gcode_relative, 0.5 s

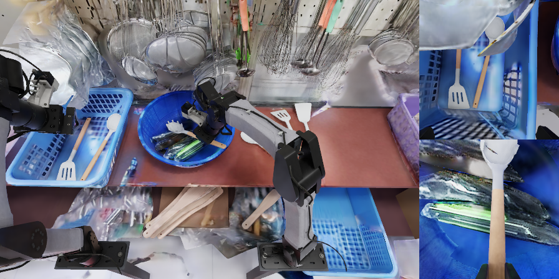R 364 -27 126, 23 26 -94, 80 -60 2, 16. L 276 359 306, 48 2 -87, 0 -100 -3, 92. Camera -119 -38 825, 56 -1 -83, 1 -100 2

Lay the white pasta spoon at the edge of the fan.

T1 G91 G1 X-56.3 Y-48.9 Z68.3 A-0.2 B0.1 C-7.5 S0.0
